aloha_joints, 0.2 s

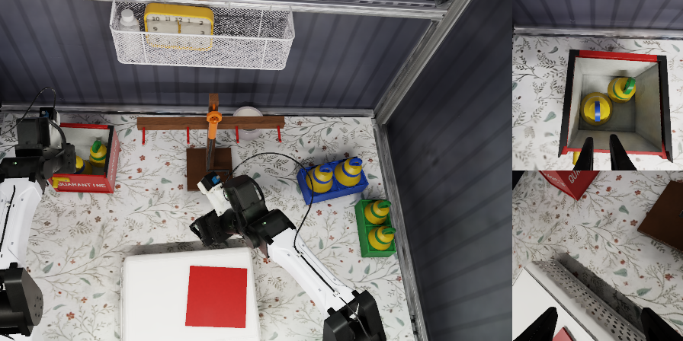R joints 30 99 78 -34 -18 5, 359 -30 163, 31 55 -77, 58 -76 -31, 80. L joints 2 116 105 -44 0 1, 528 319 168, 57 0 -82, 2 -100 2, 17. Camera 2 -2 1205, 42 -13 -90, -6 -99 12
[0.028, 2.029, 1.832, -0.766, 0.005, 0.019, 0.19, 0.524, 1.726, 1.369, -0.593, -0.315, 0.080, 0.87]

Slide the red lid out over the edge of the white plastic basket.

[0.026, 2.045, 1.839, -0.775, -0.001, 0.017, 0.18, 0.581, 1.730, 1.461, -0.836, -0.165, 0.268, 0.87]
